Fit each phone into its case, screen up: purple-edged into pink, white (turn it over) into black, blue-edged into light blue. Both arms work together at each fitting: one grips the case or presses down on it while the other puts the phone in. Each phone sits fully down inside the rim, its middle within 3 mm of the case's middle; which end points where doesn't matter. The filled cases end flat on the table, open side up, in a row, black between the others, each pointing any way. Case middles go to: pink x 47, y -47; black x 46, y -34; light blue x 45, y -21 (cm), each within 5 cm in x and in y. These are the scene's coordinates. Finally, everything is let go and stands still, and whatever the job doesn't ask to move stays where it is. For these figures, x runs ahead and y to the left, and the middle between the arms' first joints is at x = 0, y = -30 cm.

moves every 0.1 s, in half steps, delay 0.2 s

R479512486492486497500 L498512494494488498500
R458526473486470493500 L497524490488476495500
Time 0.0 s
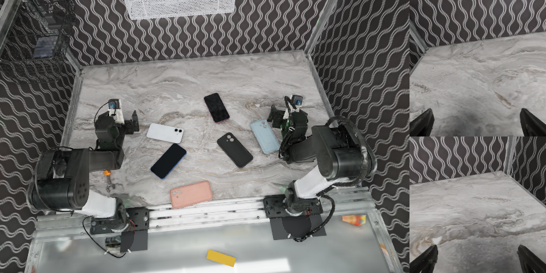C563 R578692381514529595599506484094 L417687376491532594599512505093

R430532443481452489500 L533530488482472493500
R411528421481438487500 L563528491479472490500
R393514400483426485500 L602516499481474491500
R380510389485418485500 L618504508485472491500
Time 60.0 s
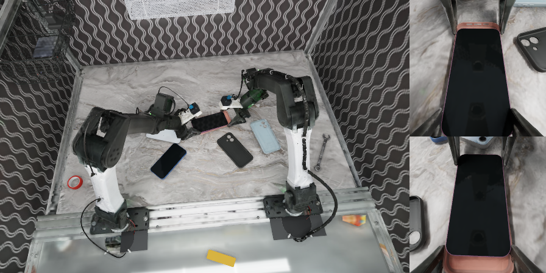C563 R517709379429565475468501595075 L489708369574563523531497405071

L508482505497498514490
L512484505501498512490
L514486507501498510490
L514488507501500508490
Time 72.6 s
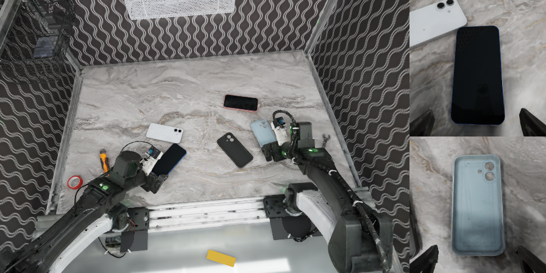C563 R564704344482582555596501529092 L453703322540576551578500438092

hold
hold
hold
hold
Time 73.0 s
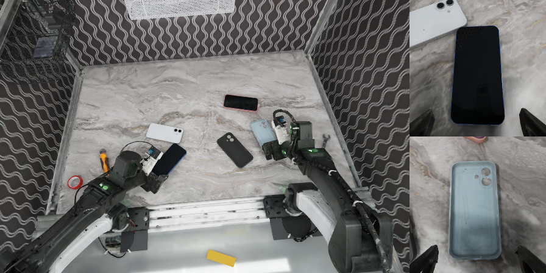C563 R564703346483580557596500529092 L453703322540576551578500438092

R493504508504496500500 L509500511502502494500
R489508517510494501500 L516502523507502490500
R489518515508494501500 L515512521505500490500
R491524509506494500500 L509524515503500492500
R492530499500496500500 L498538498496500496500
R495536490496496500500 L493546487492500499500
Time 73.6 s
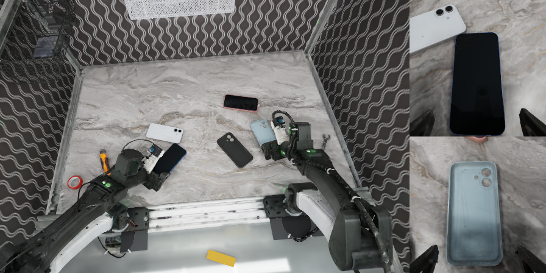C563 R564705347483580558596500529092 L454703324542575551578499437092

R495526490 L495534488494500500500
R496512496 L497522492
R496502502 L498512496
R496502500 L498512494
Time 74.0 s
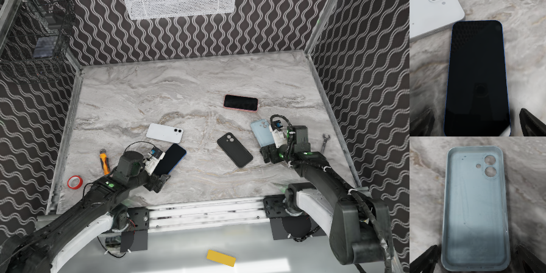C563 R563710345482581556595500530092 L454708323542576550578498438092

R496504498 L497514492
R496504498 L497514492
R496504498 L496512494
R496502498 L498506498
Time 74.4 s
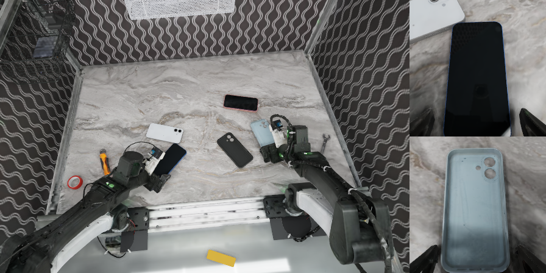C563 R563710346482580557595500530092 L454709323542575550578497438092

R496502498
R498502498
hold
hold
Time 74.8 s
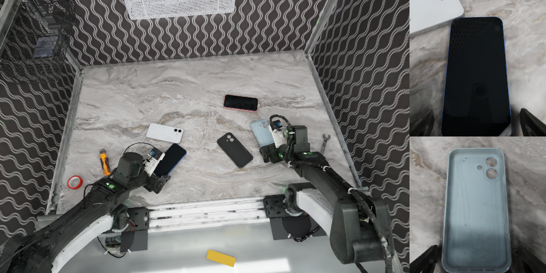C563 R563710346482580557595500530092 L454710323543576550578497438092

hold
R500502498498500500460 L498502498498500502460
R500502496498500500460 L498502498498500502460
R500502496498500500460 L500502498500500502460
R500502496498500500460 L500500498500500502460
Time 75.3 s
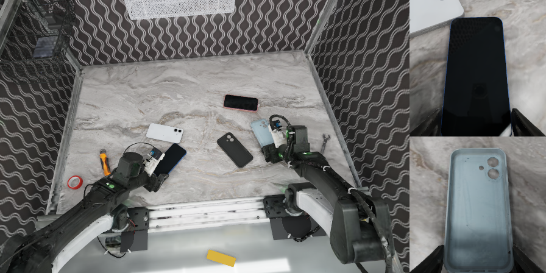C563 R563710346481580557595500531077 L454710323543576550578496438073

R500502496498500500460 L500500498500500502460
R500502496 L498500500500500502460
R500492502506500502490
R498482506512500503490
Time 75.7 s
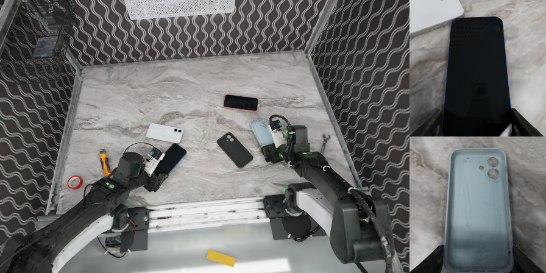C563 R563710346481580557595500531077 L454710323543576550578496438071

R497456518528500504490
R496432532542500505490
R481412545550492506490
R464404552550484506490
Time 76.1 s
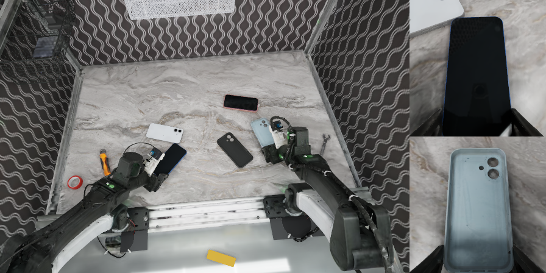C563 R563708346481576562595499531077 L454710323543576550578496438071

R428412559536468503490
R397418567524454500490
R368426579512442497490
R355428588508436497490
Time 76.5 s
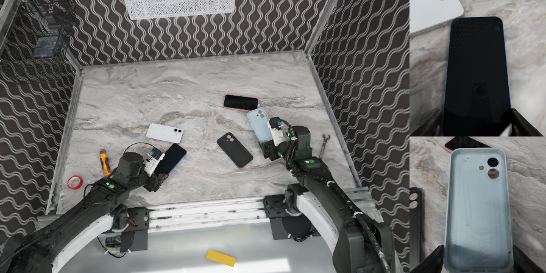C563 R556700350473566570591494541077 L454710323543576550578496438071

R347440587506434496490
R346448583504432496490
R346460577500430496490
R349474569494430496490
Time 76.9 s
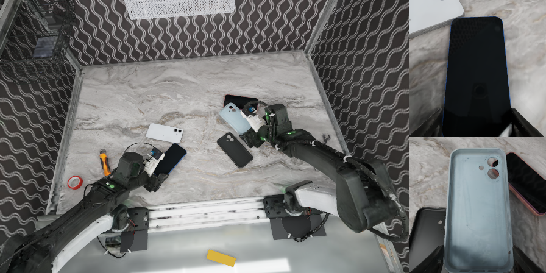C563 R535696360456573552573495568077 L454710323543576550578497438071

R353484562492432493490 L502492500504500496490
R358490552488432493490 L504484502508500495490
R368494547488436493490 L511460509521504485490
R379498541486440493490 L521438518534506476490
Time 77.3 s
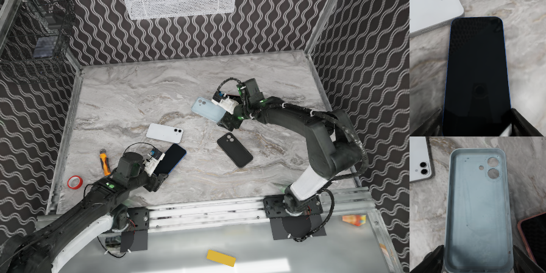C563 R511694374444577532545496589077 L453710323542576550578497438071

R394502530484446495490 L530412528548514469490
R404508523484452495490 L536400531552522468490
R419508514484458495490 L523406538546526477490
R427508513486462495490 L515414541537528487490
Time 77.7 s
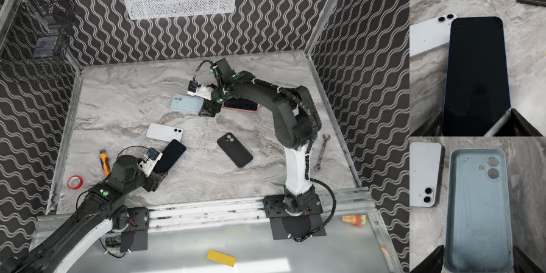C563 R491695386441580513519498598077 L455702324549565558577500436071

R435506513492468499490 L502418556530530494490
R441508516496474502490 L499408568530534500490
R455520507494480502490 L494410580528536504490
R466530504494484502490 L492420580528540506490
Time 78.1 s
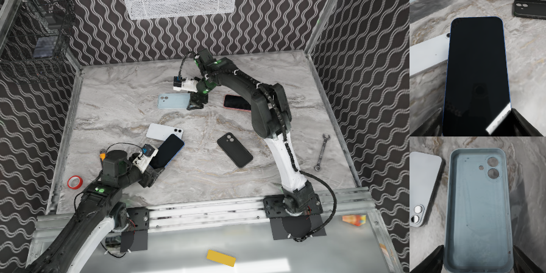C563 R478696393441581502502499600077 L451698328552563558574501432071

R481542491492490501490 L488436577521544510490
R489544483492492501490 L481450575517544511490
R491536483494494502490 L478456577513546511490
R489530489498496504490 L474458576513546511490
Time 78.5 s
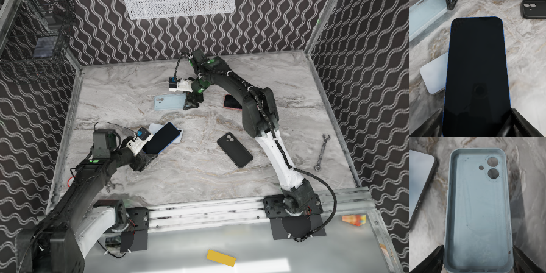C563 R474702396442581498496499600077 L446693340553568551566505425071

R486524493500496506490 L472464576509546511490
R486524493498496506490 L471470574507544511490
R484514497500496506490 L473472570503544510490
R484510497499498508490 L473476566501542508490
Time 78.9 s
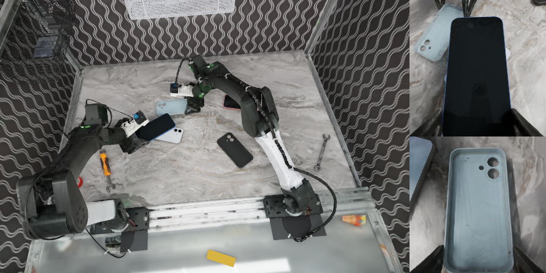C563 R475708394443582496495502600077 L439690353553575540551509414071

R486514495498498506490 L471476562499538508490
R489514491498498504490 L468478558497534510490
R486504493498498506490 L468480552495530510490
R488504493498498504490 L468482548495528510490
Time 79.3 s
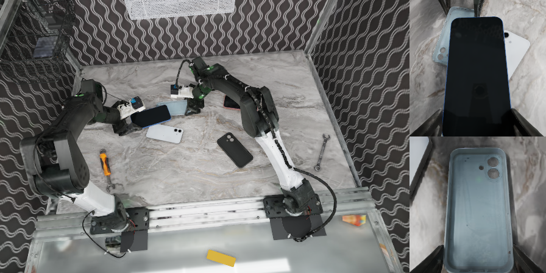C563 R475709395442582496495501600077 L433687367553580529533512406071

R489502491 L469486540493526508490
R491502491 L469488538491524507490
R491502491 L471488540493522508490
R490502493 L471488546496518506490
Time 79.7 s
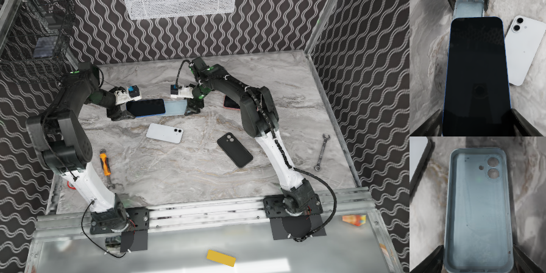C563 R474710395442581497495500600077 L427685378549585520518513403071

R494502496 L485492543498514504490
R496502498 L497498544500510502490
L518506529500508500490
L533512520498506496490
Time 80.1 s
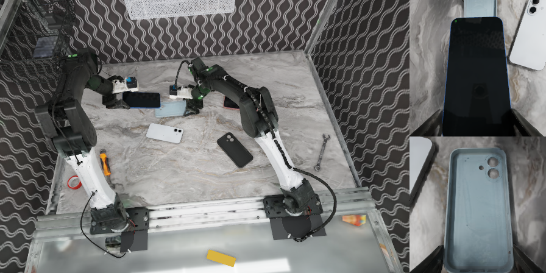C563 R473709394441581496494501600077 L422684388544588517508515401071

L546516507498506494490
L546516505499502492490
L534516504501500492490
L526520504501496490490
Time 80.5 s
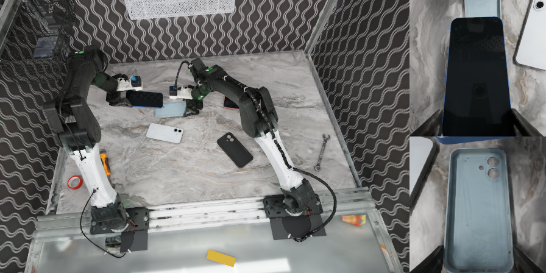C563 R473710393441581495494502600077 L426686391542590514503514401071

L522520504501496490490
L522518504501496490490
L524514506503496490490
L526514504501496490490
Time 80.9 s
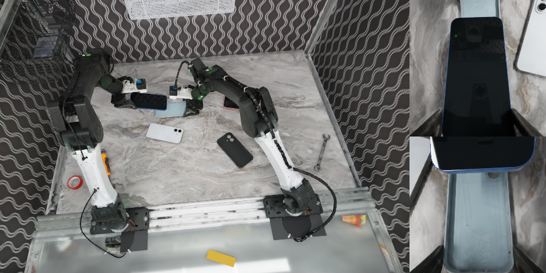C563 R473710393441581495494502600077 L428690391542590513502513401071

L524512502501496492490
L522510502501496492490
L518508499501496492490
L516504499501496490490
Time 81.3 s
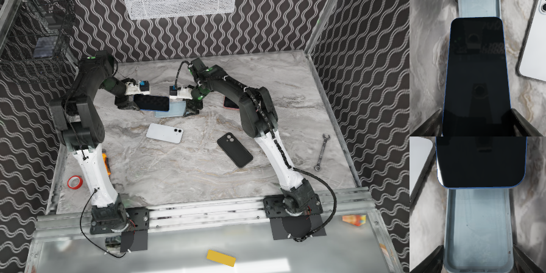C563 R473710393441580495494502600077 L431693391542590512502513401071

L514498501501496490490
L512494501501496490490
L512492501501496490490
L512492501501498490490
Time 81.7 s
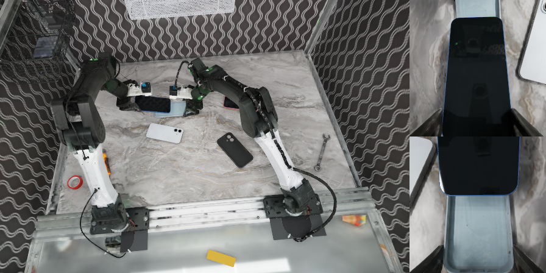C563 R473710393441580495494502600077 L431695391542590512502512401071

L512492501501498490490
L512492501501498490490
L512492501501498490490
L510494499501498492490
L506496498
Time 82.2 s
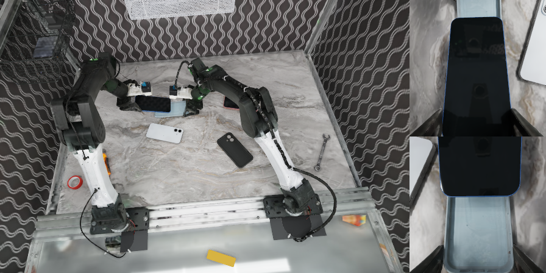C563 R473710393441580495494502600077 L432694391543590512503512401071

L504496500
L502492502
L500492502
L498494502
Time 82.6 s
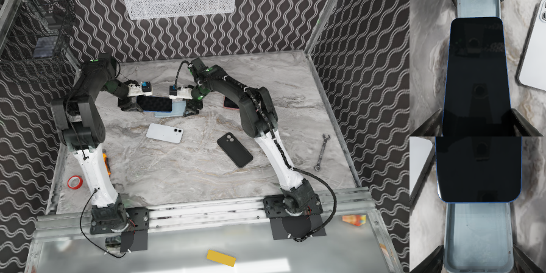C563 R473710394441580495494502600077 L433695391545588512505511401071

L498494502
L500494500
L500494502
L498494500
L498494500
L498494502
L500496500
R502500500500500500514
R502500500500500500508
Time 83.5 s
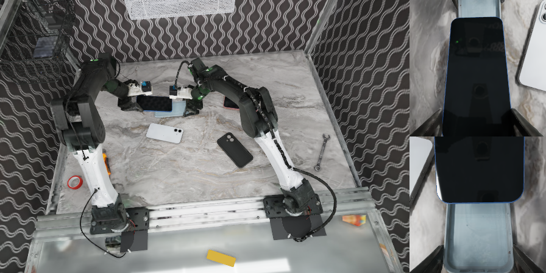C563 R473710394441580495494502600077 L433694391545588512505512401071

R502500500500500500507
hold
hold
hold
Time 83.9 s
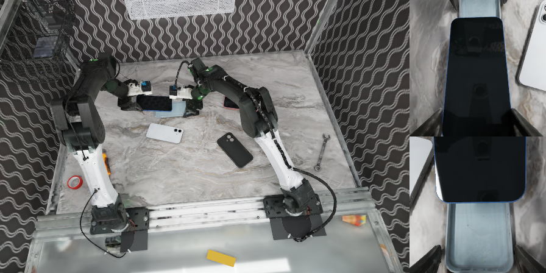C563 R473710394441580495494502600085 L433694391545588513505512401071

hold
R484482505502498528500
R469466510502496556500
R482480499498496558500
R504494494492500550500
R504494494494500532495
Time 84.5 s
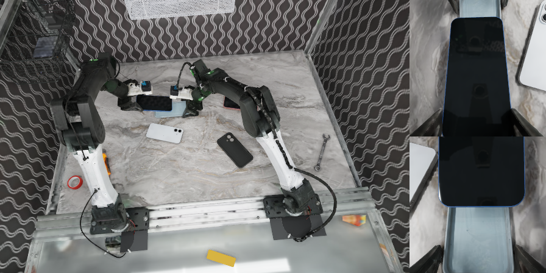C563 R471710394432573495493500600085 L433694391545588513505512401071

R504496494495500518495
R500496496495502508500
R500496494496500506500
R503496492
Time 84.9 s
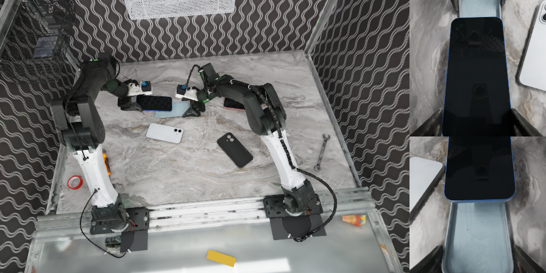C563 R472710394421561494493500600080 L433694391545588513505512401071

R503496492
R503496492496500502460
R503498492496500500460
R502498494496500498460
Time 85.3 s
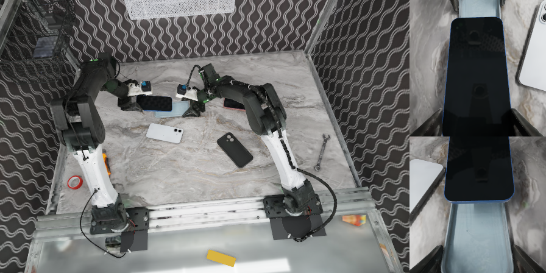C563 R472710394420559494493500600080 L433694391545588513505512401071

R502498494496500498460
R502498494496500498460
R502498494
R502498496
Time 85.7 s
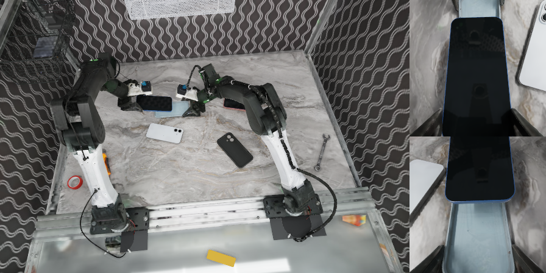C563 R472710394420559494493501600077 L433694391545588513505512401071

hold
hold
L510502505500500502508
L523502510502500504500
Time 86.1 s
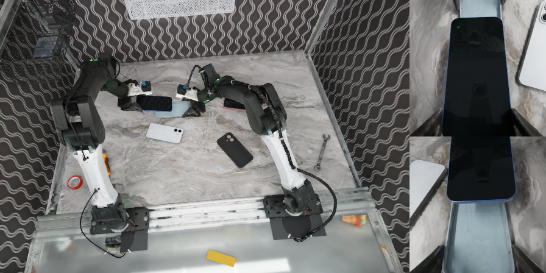C563 R472709393420559493493502600077 L433694391545588513505512401071

L529504508
L531504508502498506500
L526504506500496506500
L520502507501496508500
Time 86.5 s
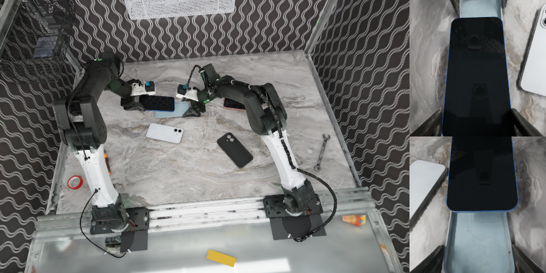C563 R472709393420559493493502600077 L436694391544589512503512401071

L520500507502496506500
L522500508504496506500
L522500508504496506500
L524500508504498506500
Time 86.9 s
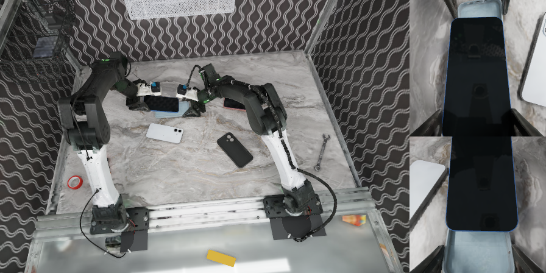C563 R472709393420559493493502600077 L441695391542590512503512401071

L521502512504498506500
L519506511504498504500
L515512513
L513518513
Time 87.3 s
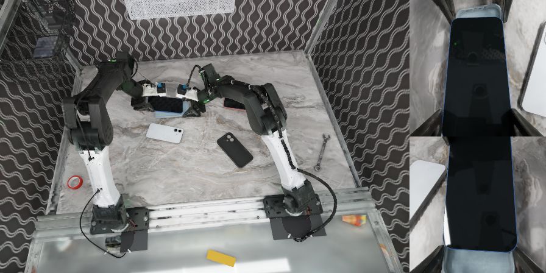C563 R472709393420559493493502600077 L445696391540591512501513401071

L509524513
L505528512
L503528508500500502500
L502532502
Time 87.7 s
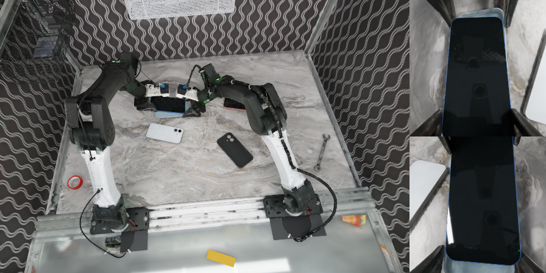C563 R472709393420560493493503600077 L447697392539591513501514401071

L502530496496500502500
L501528492494500502500
L501520492492500501500
L501520486490498501500
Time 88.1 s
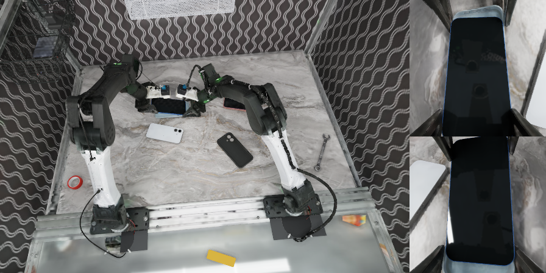C563 R472709393420560493493503600077 L447699391539591513501513401071

L501522488486498501500
L501522488482496501500
L501524490478494500500
L500524494476494500500
